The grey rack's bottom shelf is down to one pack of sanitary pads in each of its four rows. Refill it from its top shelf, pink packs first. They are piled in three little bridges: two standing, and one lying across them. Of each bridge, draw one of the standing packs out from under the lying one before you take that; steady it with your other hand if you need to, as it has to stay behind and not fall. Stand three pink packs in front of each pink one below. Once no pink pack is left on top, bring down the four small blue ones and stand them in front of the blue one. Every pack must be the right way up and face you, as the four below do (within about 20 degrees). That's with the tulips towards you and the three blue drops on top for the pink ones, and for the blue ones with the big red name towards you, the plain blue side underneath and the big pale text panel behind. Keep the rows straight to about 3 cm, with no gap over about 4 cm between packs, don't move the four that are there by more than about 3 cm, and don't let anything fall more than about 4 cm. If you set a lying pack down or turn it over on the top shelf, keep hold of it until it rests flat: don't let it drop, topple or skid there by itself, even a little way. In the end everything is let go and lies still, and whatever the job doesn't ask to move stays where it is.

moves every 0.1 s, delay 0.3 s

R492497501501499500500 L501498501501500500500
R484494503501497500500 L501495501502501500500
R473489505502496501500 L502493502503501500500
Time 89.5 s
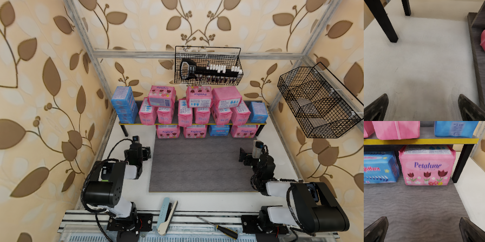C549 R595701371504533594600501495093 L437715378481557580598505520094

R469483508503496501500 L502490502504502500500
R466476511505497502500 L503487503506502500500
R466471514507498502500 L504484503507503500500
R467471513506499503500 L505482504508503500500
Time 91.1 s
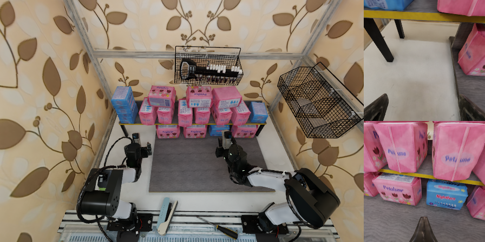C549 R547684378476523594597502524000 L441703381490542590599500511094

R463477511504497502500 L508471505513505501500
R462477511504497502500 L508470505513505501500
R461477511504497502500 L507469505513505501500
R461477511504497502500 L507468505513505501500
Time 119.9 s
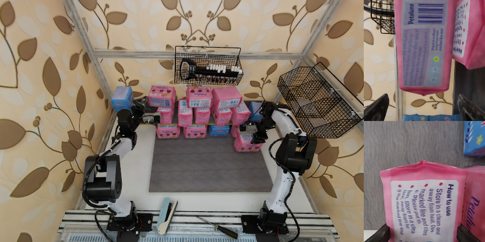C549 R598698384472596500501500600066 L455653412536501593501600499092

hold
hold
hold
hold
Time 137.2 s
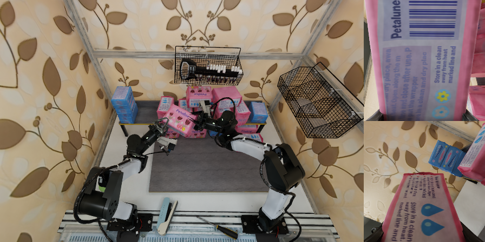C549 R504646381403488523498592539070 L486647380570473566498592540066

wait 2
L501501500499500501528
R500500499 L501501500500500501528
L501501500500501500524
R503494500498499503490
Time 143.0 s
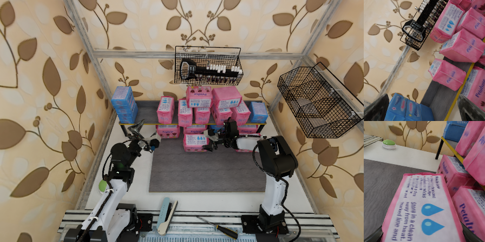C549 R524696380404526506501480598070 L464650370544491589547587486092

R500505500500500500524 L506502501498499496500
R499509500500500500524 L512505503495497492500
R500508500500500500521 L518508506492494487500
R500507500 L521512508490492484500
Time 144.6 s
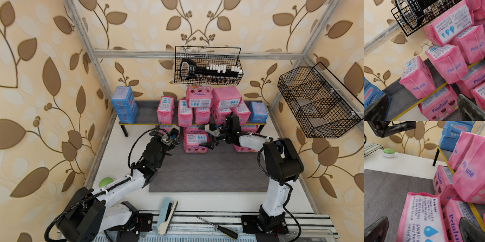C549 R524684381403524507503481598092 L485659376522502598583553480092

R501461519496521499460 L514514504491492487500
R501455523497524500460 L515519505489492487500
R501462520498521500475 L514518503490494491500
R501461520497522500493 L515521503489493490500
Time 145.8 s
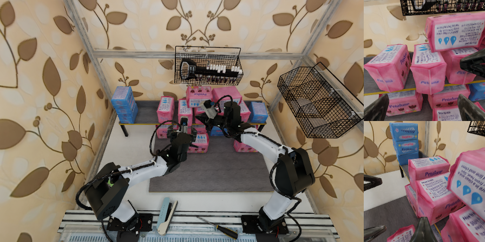C549 R517658393417527549551499586000 L503663383505516599600507494092

R504482518502516501500 L503521504493498501500
R502487516502514500500 L503519504494499503500
R501493513501511500500 L503517501495500504500
R502497512501509499500 L502516502495500504500
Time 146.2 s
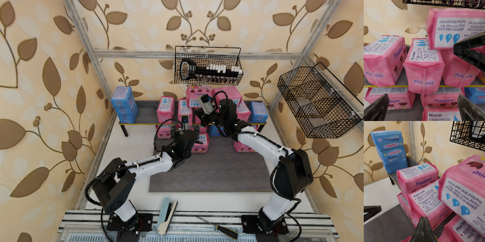C549 R515651398426527562564502577000 L506666386502522598600496499092

R504496513502507500500 L501516503495500504500
R504494515503507500500 L501517506496500505500
R504492513503506500500 L500517505496500505500
R504491511503506500500 L500516503496501505500
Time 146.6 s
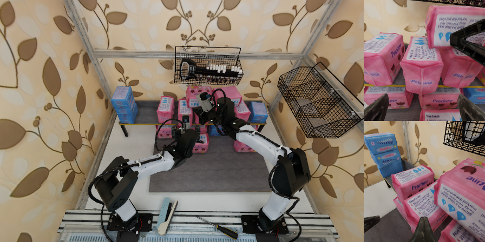C549 R515651399429528564567503574000 L506666387502522597600495499092

R505491508503506500500 L501512501496501504500
R505492507503506500500 L501511500497501504500
R505493507503505500500 L501511500497501504500
R505493507503505500500 L501512499496501504500
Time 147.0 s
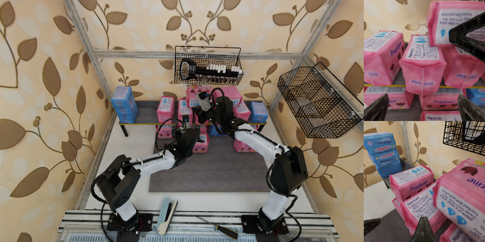C549 R514651401429528564568503574000 L506668388501523597600496500092

R504493506503505500500 L501511499497501504500
R503494505503504500500 L501509499497501503500
R502495503502502500500 L500506499498501503500
R501495502 L500504499
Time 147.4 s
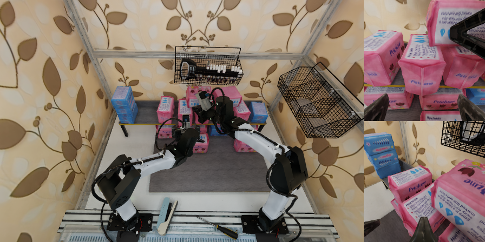C549 R514651402430528566569502572000 L506669388501524597600497500092

R500496500
R499497500
hold
hold
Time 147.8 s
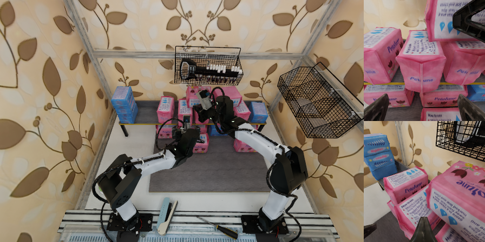C549 R515650403432528568571501570000 L507671388501526597600499499092

L498501503
L497503507
L497502507
L499502508
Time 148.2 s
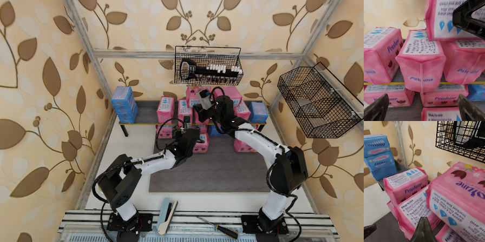C549 R515650403432527568571501570000 L506671388501526597600500499092

L501499508501501498500
L501497508502501498500
L501495509502501497500
L502493510503501497500
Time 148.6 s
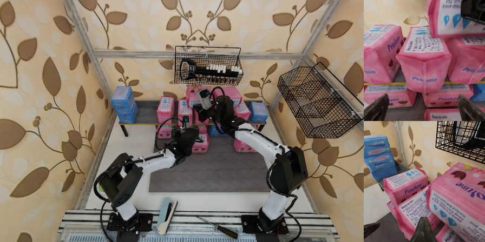C549 R515650403432527568571501570000 L505673390501528596600502499092

L503492510503501497500
L504491507503501497500
L504491505503500497500
L503490503504500496500
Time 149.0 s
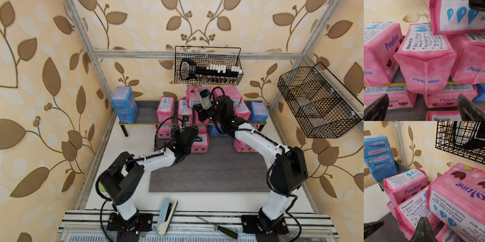C549 R515649403432527568571501570000 L505675392501529596600502498092

L503491503503500497500
L502492502503500497500
L502492502503500497500
L502492502503500497500
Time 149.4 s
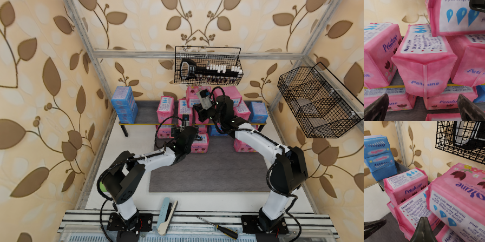C549 R515649403432527568571501570000 L505674393502529596600502498092

L502494502502500498500
L501496501
L501498501
hold
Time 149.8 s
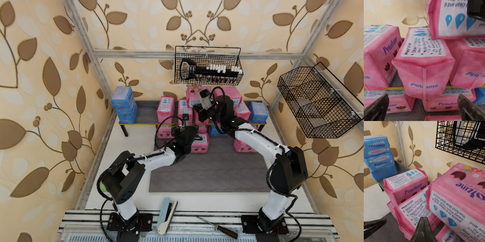C549 R515649403432527568571501570000 L505673393502527596600500498092

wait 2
R500500503 L500502505
R500500506 L500503511
R500501509 L500505517
R501502509 L499506519
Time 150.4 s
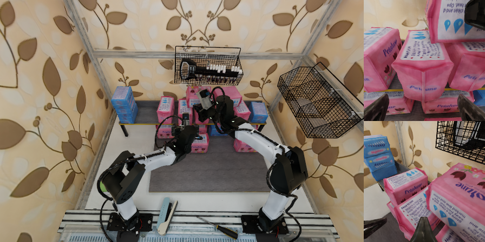C549 R515649403432527568571501570000 L506672394502526597600499498092

R502503507 L500503513
R502503505 L501502511
R502504503 L501500510
R501504503 L501500511
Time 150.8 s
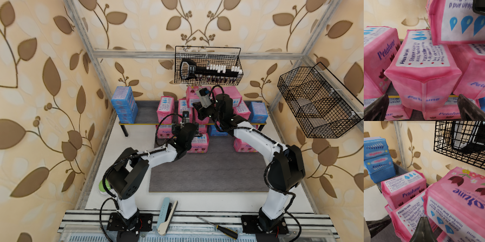C549 R515649406432526569571500570000 L506674399501527596600499499092

R502506503 L500502510
R502506502 L500501506
R502506502 L500501506
R502505502 L500501507
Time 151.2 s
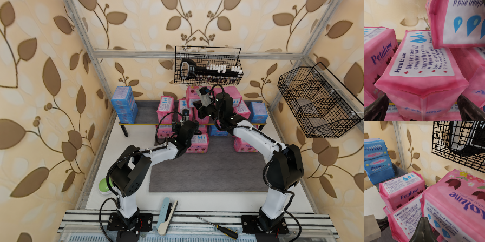C549 R515648407432525569571500570000 L506675402502527596600499498092

R501505503 L500501509
R502507502 L500501507
R502508501 L500501504
R502508500
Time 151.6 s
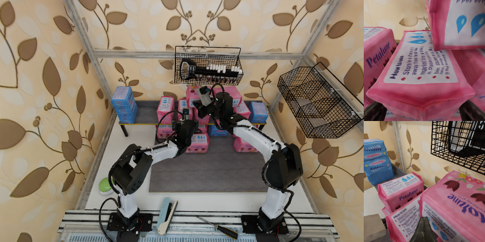C549 R515648408432524569571500570000 L506675404502527596600499498092

R502508500
R502508499
R502507500
R501505499
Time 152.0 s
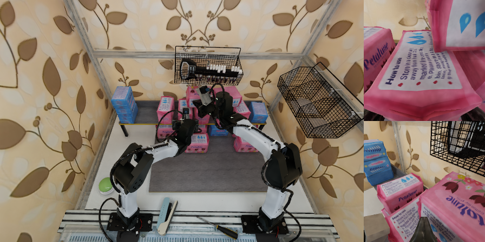C549 R515648409432524569571500570000 L506676405502527596600499498092

R500504499
hold
hold
L500499500500500500460
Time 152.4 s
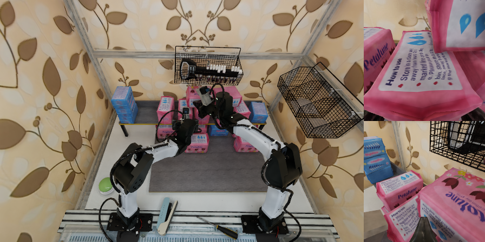C549 R515649409432527568571501570000 L506676406502527596600499498092

L500499500500499500460
L500501495500499500460
L500502491500499500460
L499502483500499500460
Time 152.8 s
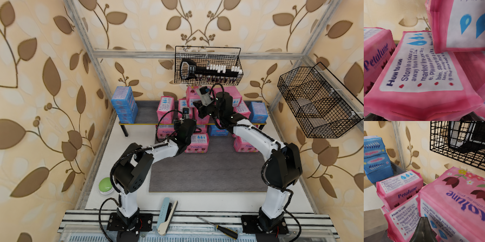C549 R515649409432527568571501570000 L506676406502526596600499498067

L498502476500499500460
L496502467
L497503461
L497503456
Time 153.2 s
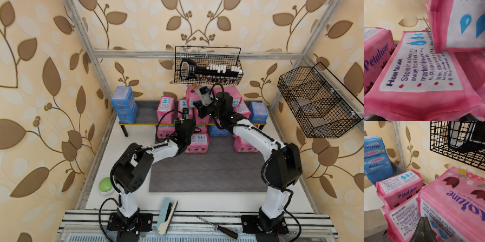C549 R515649409432527568571501570000 L506676405502526597600499498066

L496503455
L495503453
L494502456
L493501466
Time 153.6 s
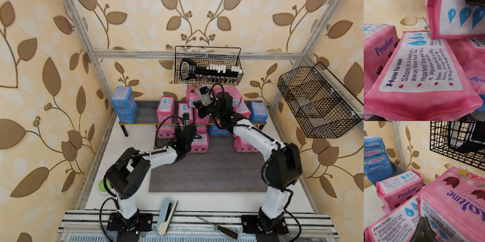C549 R515649409432527568571501570000 L506676394503525597600499497066

L492500471499497500490
L491499474499497500490
L491499474499497500490
L491498476499497500490
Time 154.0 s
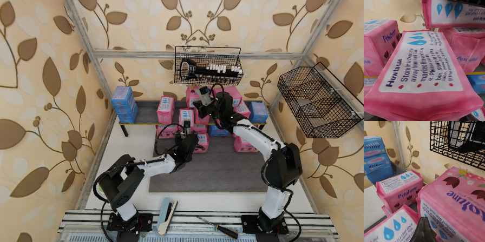C549 R515649409432527568571501570000 L507676385504526597600500496066

L491498481500497500490
L490493481500497499490
L490486480501496499490
L491484483501496498490
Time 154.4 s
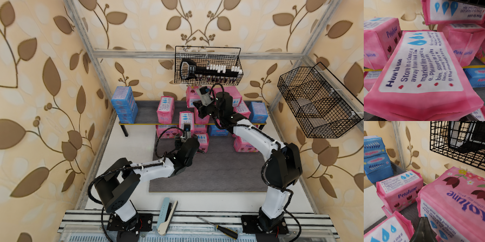C549 R515649409432527568571501570000 L507676379504527596600500496066

L491487487501496498490
L491492492501496499490
L492493494501497499490
L493491494502497498490
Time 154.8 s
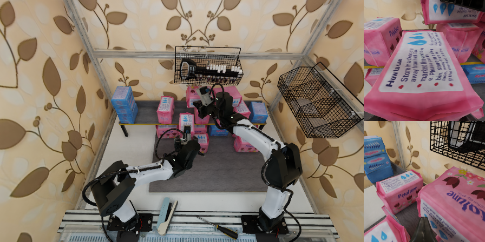C549 R515649409432527568571501570000 L507675376504527596600501496066

L493491494502497498490
L494492495502497498490
L496495496
L497500498
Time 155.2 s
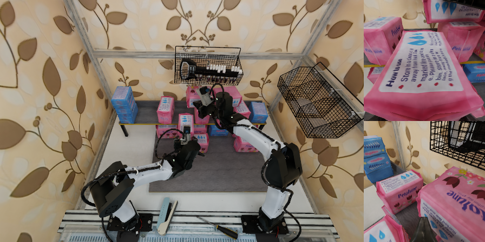C549 R515649409432527568571501570000 L506674375502528596600501497066

L498504498
L499504499
L500503499
hold
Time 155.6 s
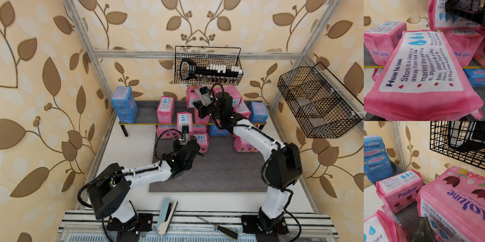C549 R515650409432527568571501570000 L505672374501526597600499499066

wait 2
R500499498 L501499492
R500499495 L501498484
R500499491 L510500476498506500490
R501495489 L516502474497511501490
